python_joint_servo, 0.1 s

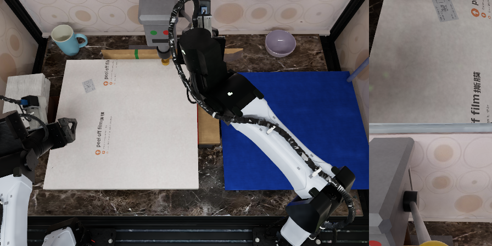R joints 43 104 109 -23 36 12, 459 -39 406, 97 5 -25, 5 -100 -2, 32. L joints 19 61 47 -33 21 -2, 303 342 191, 71 -14 -69, 10 -95 30, 75. Camera -6 -15 942, 39 1 -92, 0 -100 -1
right.servo_j([0.742, 1.812, 1.899, -0.407, 0.637, 0.208])
right.gripper.move(0.032)
left.servo_j([0.328, 1.069, 0.814, -0.584, 0.362, -0.043])
left.gripper.move(0.075)

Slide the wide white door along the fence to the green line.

right.servo_j([0.732, 1.818, 1.927, -0.438, 0.607, 0.178])
right.gripper.move(0.000)
left.servo_j([0.669, 1.110, 0.845, -0.765, 0.589, 0.221])
left.gripper.move(0.076)
